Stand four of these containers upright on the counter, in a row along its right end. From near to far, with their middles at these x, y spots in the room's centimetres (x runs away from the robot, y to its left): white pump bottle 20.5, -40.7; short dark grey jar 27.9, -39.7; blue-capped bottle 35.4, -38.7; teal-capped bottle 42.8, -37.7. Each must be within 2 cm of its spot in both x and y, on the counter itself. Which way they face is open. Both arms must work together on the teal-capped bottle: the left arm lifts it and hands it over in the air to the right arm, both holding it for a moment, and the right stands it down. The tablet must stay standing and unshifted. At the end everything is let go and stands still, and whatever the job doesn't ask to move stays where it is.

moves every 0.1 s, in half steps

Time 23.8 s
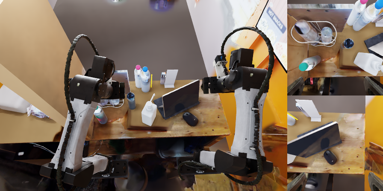C560 R574648343498590544600498507093 L463646336500587549600497506093

L493510487508488501500
L484518475516474501500
L473522464522462504500
L469512463530456504500
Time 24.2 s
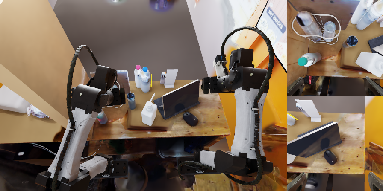C560 R574648343498590544600498507093 L462651330495585552599497514093

L462510471534452507486
L458516475533448509486
L456520476533446513482
L452520478535446513489
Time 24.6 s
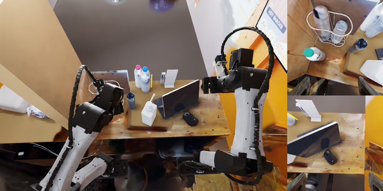C560 R574648343498590544600498507093 L459656325483579559595498530075

L445522480535444515485
L439522479537444517490
L439524487535448519494
L440524493531454518500
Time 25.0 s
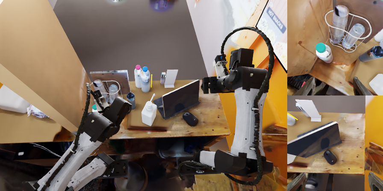C560 R574648343498590544600498507093 L455663321465569563587500549060

L444518500527460516500
L462502501523472512500
L467498505517480507500
L471498510513486507500
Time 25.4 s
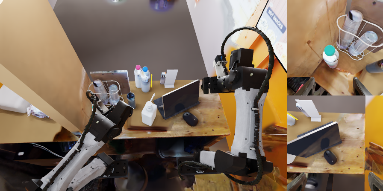C560 R574648343498590544600498507093 L450667321453562562579498561059

L471504510509490509500
L471504510507492509500
L475502508505494510500
L475502508505496510500
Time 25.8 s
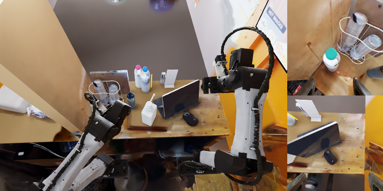C560 R574648343498590544600498507093 L448669323451560563577496564059

L477504508503496510500
L477502506503496510500
L484498503501496508500
L486496499501498508500
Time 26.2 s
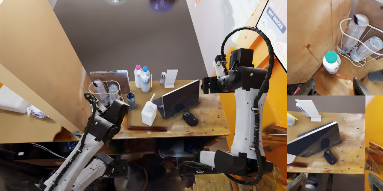C560 R574648343498590544600498507093 L446670324450559563577496564059

L486496497501498508500
L486496495499496508500
L484496495499496508500
L486496495499496508500
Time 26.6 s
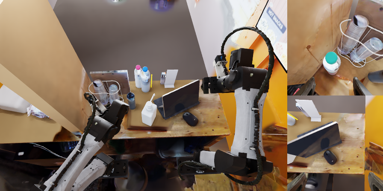C560 R574648343498590544600498507093 L446670324449558563576496564059

L488498495500498506500
L492500495
L494502496
hold
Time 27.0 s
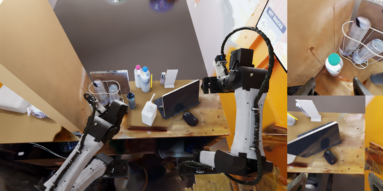C560 R574648343498590544600498507093 L445670324447557563576498565059

hold
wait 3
L489514515
L475528532
L470536548
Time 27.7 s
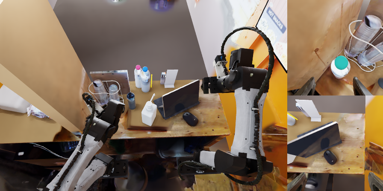C560 R574648343498590544600498507093 L441672324444557560574502568059

L479536561504508494500
L493524564507512492500
L501516560509514493500
L510508549509514493500
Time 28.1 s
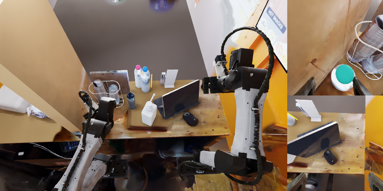C560 R574648343498590544600498507093 L434678329443557559573502569059

L513506541506512494500
L514500531506510494500
L514498523506508494500
L513498519507508492500
